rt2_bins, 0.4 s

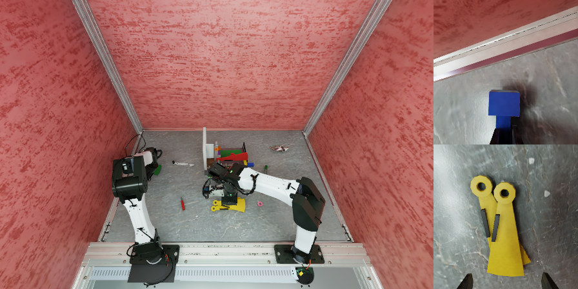R 215 -8 97, 9 2 -100, 99 -7 9, 61. L 319 475 22, -19 61 -77, 90 -19 -38, 11. Camera -126 56 892, 64 -1 -77, 0 -100 1

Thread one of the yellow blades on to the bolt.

0 128 128 128 127 128 127 89 128 128 128 128 128 128 255
